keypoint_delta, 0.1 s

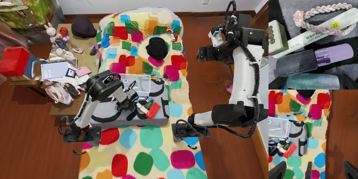R 354 522 462, -3 88 47, 100 0 6, 94. L -68 981 388, 1 98 18, 99 1 -13, 89. Camera 996, 0 88 48, 100 0 0

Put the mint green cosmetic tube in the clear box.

R500500500 L500500500505500500496500501
